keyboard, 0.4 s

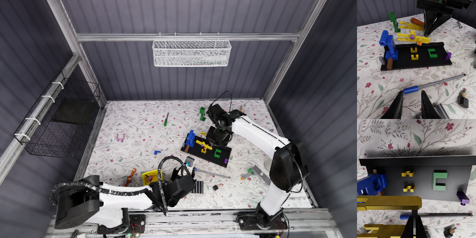R 174 748 453, -12 98 15, 89 17 -43, 7. L 55 742 318, 44 41 80, 87 1 -49, 25. Camera 872, 0 78 63, 100 0 0

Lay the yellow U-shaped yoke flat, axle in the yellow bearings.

R> a11 f35 w11 k4 e1 l4 x7 L> s1 x1
